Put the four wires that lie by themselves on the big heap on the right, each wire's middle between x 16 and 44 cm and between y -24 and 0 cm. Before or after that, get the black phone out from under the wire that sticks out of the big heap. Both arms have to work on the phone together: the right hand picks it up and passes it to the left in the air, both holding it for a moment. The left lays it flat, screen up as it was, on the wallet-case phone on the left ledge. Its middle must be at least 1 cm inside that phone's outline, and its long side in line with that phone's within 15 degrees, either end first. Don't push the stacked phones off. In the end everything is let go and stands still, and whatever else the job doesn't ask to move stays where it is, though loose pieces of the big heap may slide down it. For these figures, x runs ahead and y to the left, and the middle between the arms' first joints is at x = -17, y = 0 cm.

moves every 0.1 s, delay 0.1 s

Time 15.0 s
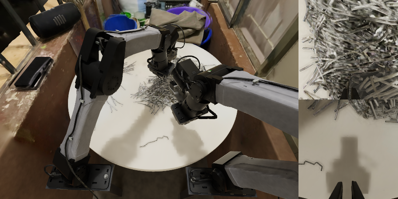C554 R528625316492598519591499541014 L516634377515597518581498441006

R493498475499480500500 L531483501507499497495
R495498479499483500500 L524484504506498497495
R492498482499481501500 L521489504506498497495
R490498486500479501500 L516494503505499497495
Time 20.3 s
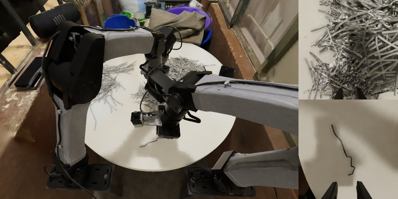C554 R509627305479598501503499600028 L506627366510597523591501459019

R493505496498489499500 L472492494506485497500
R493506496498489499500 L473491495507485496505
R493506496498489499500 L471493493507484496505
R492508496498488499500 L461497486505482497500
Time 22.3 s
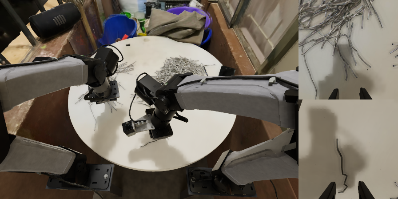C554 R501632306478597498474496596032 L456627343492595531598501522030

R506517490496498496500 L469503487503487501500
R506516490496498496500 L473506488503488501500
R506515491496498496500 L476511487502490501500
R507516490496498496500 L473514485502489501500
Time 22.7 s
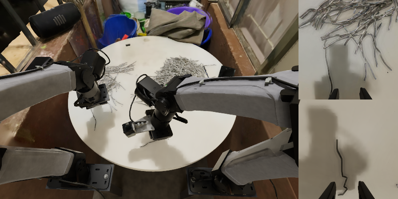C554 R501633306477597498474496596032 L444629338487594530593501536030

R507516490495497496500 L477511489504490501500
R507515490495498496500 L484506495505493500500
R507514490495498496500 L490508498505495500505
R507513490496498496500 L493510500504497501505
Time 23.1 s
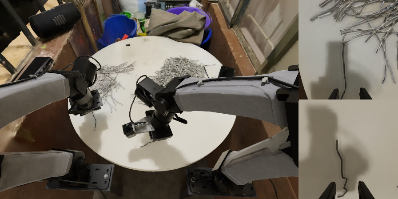C554 R501634306477597497473496596032 L438632334484595528590502544031

R507513490496498496500 L495512499503498501500
R507514490495498496500 L495512500503498501500
R506512491496499496500 L495512499503497501500
R503507494497499498500 L495513499502498501500
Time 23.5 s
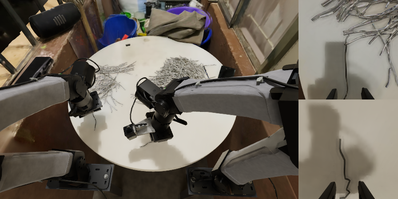C554 R502637304480598495472499596032 L437634334484594530589501545034

R501503497 L495514498502498501500
L495511499502498501500
L496509498
L497507499
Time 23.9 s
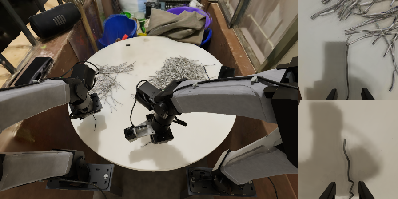C554 R502638303481598493471501596032 L437636334484594530589500546034

L497507498
L497507498
L497507497
L497505498
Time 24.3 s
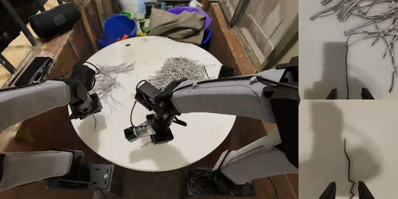C554 R502638303481598493471501596032 L437637334484594531589500546034

L498502500
hold
hold
hold
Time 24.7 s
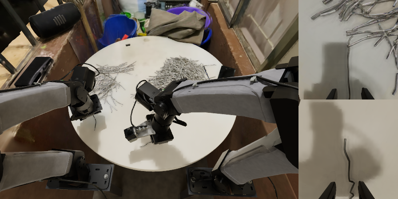C554 R502638303481598493471501596032 L436638334483593532589500546034

hold
hold
R500504501 L500505499498499499500
R500508501 L500509500497498499500
R500512502500499500500 L499513501497498498500
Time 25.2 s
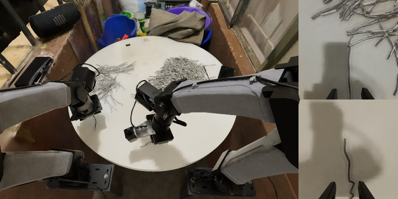C554 R502638303481598493471501596032 L436638334483593531589501546034

R499512502 L500512502498498497500
R498508503 L501507503500499497500
R497506503 L503506503500500497500
R497506504502499501500 L505507503499500497500
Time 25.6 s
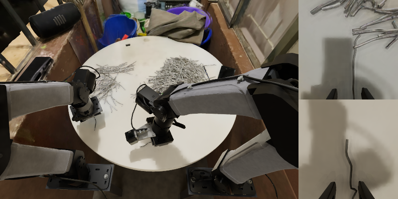C554 R503642303482598492470502595032 L434642334482594527587503549034

R498508503 L505509502498500496500
R498508503 L504509502498499496500
R498508504 L504508503499499495500
R498506504 L505507502499499496500
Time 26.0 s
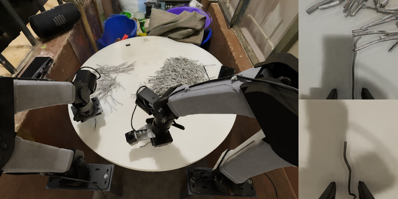C554 R502644303482598492469502595032 L434644334482595526587504549034

R498506504 L505506499498500496500
R498506503 L505506496497500496500
R498506503 L505506495497501496500
R499506503 L505506495497501497500
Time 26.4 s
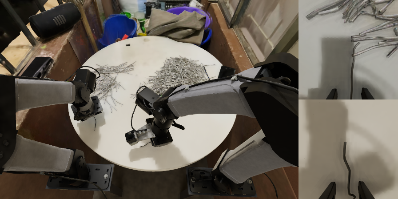C554 R502644303481598492469501595032 L434644336482594528587502550034

R499506503 L505506495496501497500
R499506503 L505506495497501497500
R500506503 L505506495497501497500
R500506503 L505506495497501497500
R500506502 L505506495496501497500
R500506502 L505506494496501497500
R500506502 L505506494496501497500
R501506502 L505506494496501497500
R501505502500500499468 L505505494496501497466
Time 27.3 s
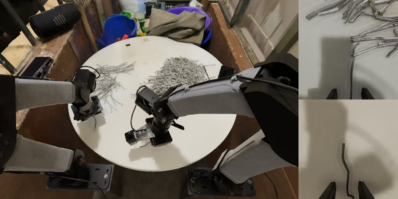C554 R502644303480598493469501595032 L434644336482594528587502550034

R501504502500499499468 L505504494496501497466
R503504499499499498488 L504504493496501498487
R505503499 L504502493496501498500
R505503498 L504503492496501498500
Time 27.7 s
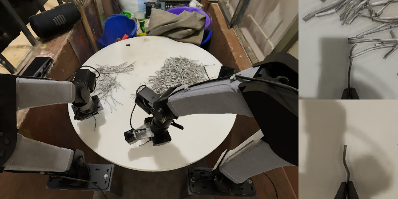C554 R501644304479598494468499595005 L434644337483594529587501550004

R505503498 L504502493496501498500
R505503498 L504502493496501498497
R505503498 L504502493496500498497
R505503498 L504502493496501498497
R505503498 L504502493496501498497
R505503499 L504502493496501498497
R505503498 L504502493496500498497
R505503498 L504502493496500498497
R505503499 L503502493496501498497
R505503498 L503502493496501498497
R505490499499506497496 L501500486496501498497
R505478499499511497496 L498498480496501498497
R505462500499518498496 L496490476496500498497
R506447502500524498496 L495481473496501499497
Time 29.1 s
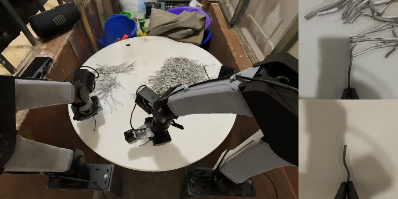C554 R501644304479598493470500595005 L434644336483594529586500550004

R507446506502526499496 L501468483497503499497
R512456505501525499496 L506458491498505499497
R517469502500523497496 L509455498498505499497
R520478503499522496496 L521460507499509499497
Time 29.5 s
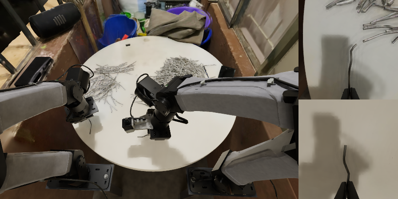C554 R501633305477597498492501600005 L433637330484595525586501551004

R520480507501522497496 L533470510499512499497
R520482509502522498496 L540478512499515500497
R520483509503522499496 L541484514499513500497
R521485508503521499496 L541487517500512499497
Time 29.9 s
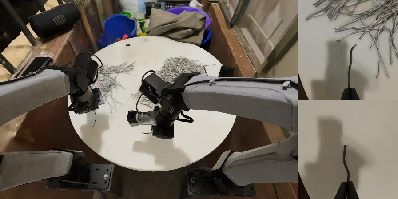C554 R505630306479598500510502599005 L442630335487596527592501539004

R524489506502521498496 L542487520501512499497
R520490503501516498496 L529488516502508499497
R519491503501516498496 L530487517502508499497
R520490503501517498496 L534487519503510499497
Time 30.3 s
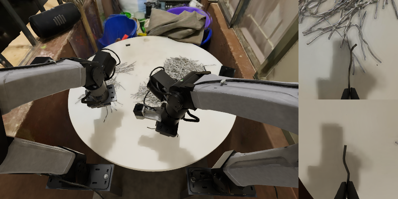C554 R509629308479598504527502596005 L453630339491596526596502527004

R523490505502519498496 L544486524503513499497
R519490503502515498496 L533487518503510499497
R519490503502516498496 L533487519503510498497
R520491503502517498496 L536487520503511498497
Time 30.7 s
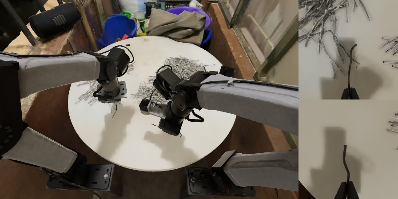C554 R513629310480598506538502592005 L463630343493596526598503518004

R523491505502520498496 L545486524503514498497
R519490503502515498496 L536487518503512498497
R518490503502515498496 L535487518503513498497
R520491503502517498496 L538487519503514498497
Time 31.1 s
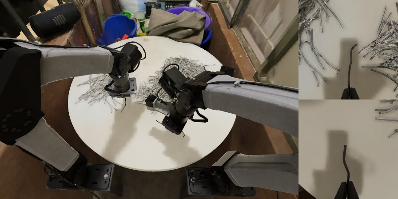C554 R517629311481598509552503585005 L473629349495596526600503508004

R523491504502519498496 L547487523503516498497
R519491502502515497496 L537487517502513498497
R519490502502516497496 L537487516502513498497
R520491503501517498496 L539487516501514498497
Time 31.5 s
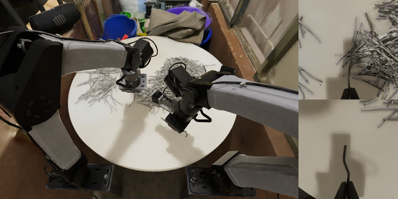C554 R520629313482598511563503578005 L483629355499596528600502497004

R523491504502520498496 L546488519501517499497
R519491502502515498496 L536489511500514499497
R518491501502515497496 L535490510500514499497
R520491503502517497496 L536489511499515500497
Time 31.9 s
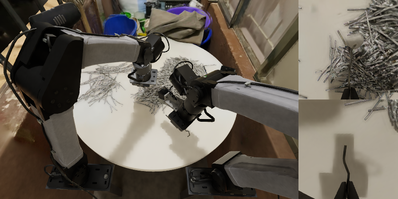C554 R524629314484598513572503569005 L493628361503595530599501486004

R523491504502519497496 L545489515500517500497
R520491502502516498496 L536490509500514499497
R519491501502516498496 L534490506499514500497
R520491501502517497496 L535490508498515500497
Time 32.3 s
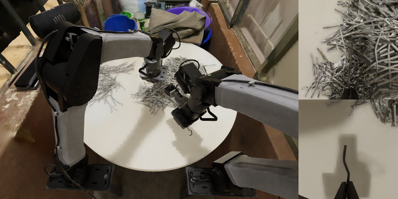C554 R527629316486598515581503558005 L504628367507595530597501475004

R523491503502519497496 L544490514499517500497
R519491502502515497496 L535492507499514500497
R520491502502516497496 L534492504498515500497
R521491501502517497496 L535492504498516501497
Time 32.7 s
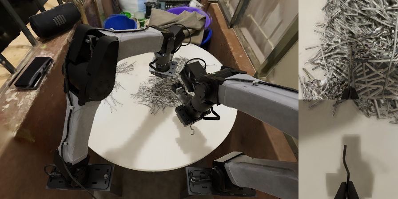C554 R531629318488598516589503545005 L515628373510595529593501463004

R523490502502520497496 L541491510499517500498
R526490503502523497496 L539497507499516500497
R529490505501526497496 L534503501497515501497
R531490506502528497496 L522507496497512501498
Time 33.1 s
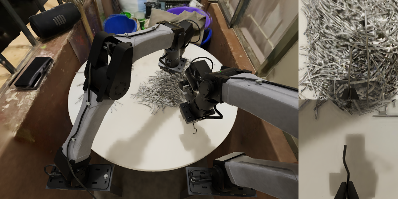C554 R535629319491598517595503532005 L525627379514595529589501454004

R531490506502529497496 L512508492497509501498
R530490507502528497496 L507502490498506501497
R528489507501526497496 L506498492499505500497
R523489506501522496496 L506498492499504500497
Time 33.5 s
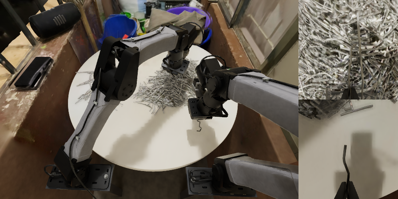C554 R543629321496598519600503504005 L529630379514596526586501448004

R519489506501519496496 L506498492499504500498
R517487507502516496496 L506498492498504500497
R518486507503516496496 L506498492498504500498
R517486507503514496496 L506498493499504500498
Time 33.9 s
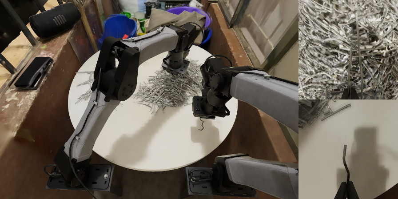C554 R547630322499598517599503488004 L529631379514596525585501447004

R516487507503514496496 L505498495499503500514
R516486508503514496496 L503497498500501499512
R515486508503512496496 L501497500500500499508
R512486507503509496496 L500497502
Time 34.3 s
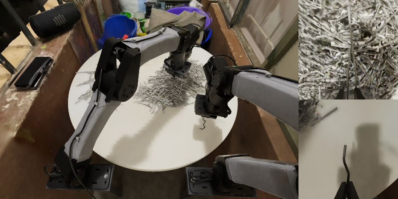C554 R549630323501599517598503479004 L530631377515596524583501445015

R510486506503506496496 L500497502
R509486505503505496496 L500497502
R509486505503504496496 L500497502
R509486505503504496496 L500497502
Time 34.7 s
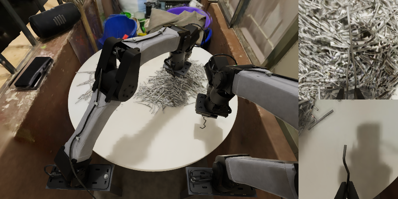C554 R550629324502598517597502474004 L530631377515596523583501445015

R507488503502503497496 L499498502
R505493499501502498496 L499498501
R503496497
R501497498
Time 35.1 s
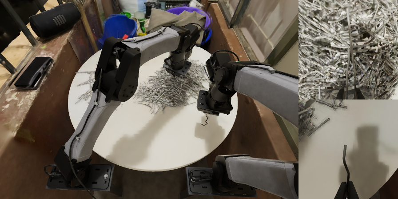C554 R552627325505598518596500471004 L531630377515596524583500445015

R500497500
hold
hold
hold
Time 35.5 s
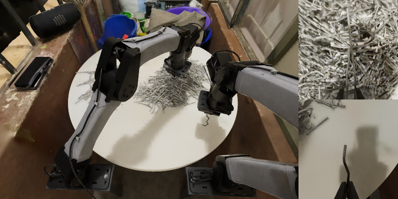C554 R553626324506598519596500471004 L531630377515596524583500445015

R496499507500501500496 L499488500
R493499514 L499476500
R491500518500502500496 L487471497503504498500
R489504517 L473474493505507496500
R491506513 L469483491505508497500
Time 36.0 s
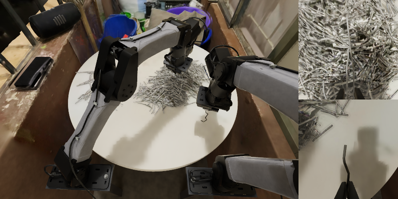C554 R552625328506598520595500469004 L531625377517595525583500444015

R491504514499502500496 L470474501510510492508
R491504516 L474469507515512488508
R490504517500502500496 L471474502514514488505
R489505518 L470473502515516486508
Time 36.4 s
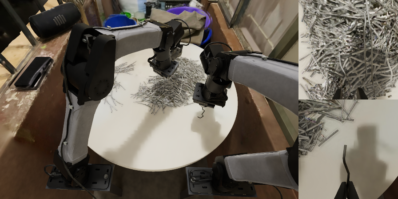C554 R549624332506598519595500467004 L515624370519595523578500437022

R489505520500502500496 L472473504517517485507
R490505519 L478476503516516486500
R489505521500503499496 L480475503516518485509
R487506523500503499496 L480474502517521484509
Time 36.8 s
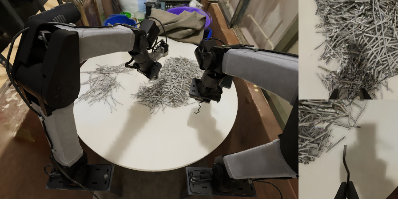C554 R547624336507598518594500465004 L502620368531591528570497429031

R482505532500504499496 L481476500516521484515
R479506537499505500496 L485475500515520484510
R478506539499505500496 L493476500514520485505
R478507539499505500496 L495478498513520485510
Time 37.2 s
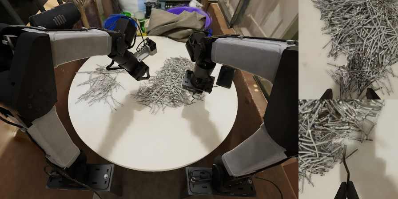C554 R542623345507598519593501463004 L494617367545584530561496421047

R478508536498506499496 L493480496512519485510
R479509533497506499496 L491480495512518486506
R479510532496506498496 L491479495512518486509
R479511531495506498496 L492479494511518486509
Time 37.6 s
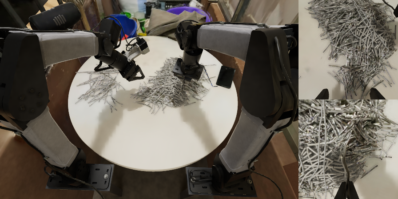C554 R535622361507597522590503457004 L488613367560576527547495412059

R481512526495505498496 L494481493510516487505
R485519519494504498496 L492483490508516487507
R488525512494503497496 L491485487507517486507
R492528505494502497496 L489486485505517486509
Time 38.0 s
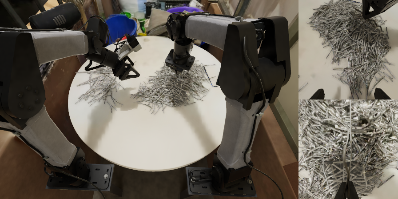C554 R529621373507597522588504452004 L484609367570567525535498406071

R495529499494501497496 L490487486504516486506
R497523496495500498496 L493489487503515488508
R497520497496500498496 L495490490502514488505
R497519497496500498496 L495491490501513489506
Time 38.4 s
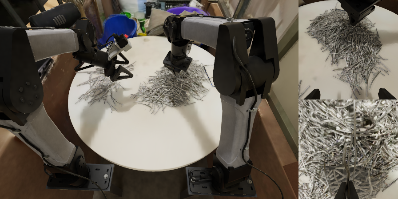C554 R528624374508598520587503451004 L479606365579558519524500403081

R497519497496499498496 L495492490500511490500
R497519497496499498514 L496493490500509491500
R497519497496499498510 L498493490499508491500
R498505497497499498507 L499494491499507492500
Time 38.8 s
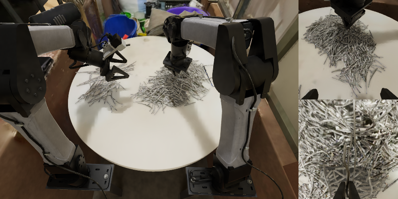C554 R528625374509598519587502451011 L477605364584553513515501401086

R499487498 L499495493498506492500
R516481500501499499511 L499495493498504493500
R531482501502499498511 L500495494498503494500
R534487497502499498506 L500495495498503494500
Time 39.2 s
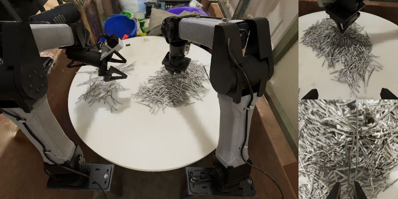C554 R527625374510598518587500451019 L476604363586551510511501401086

R543488497504499498514 L501496496498502494505
R543486500507497498514 L500496497497502494505
R545486504509496498507 L500497496497501495500
R546486509511496498514 L500497496497501495500
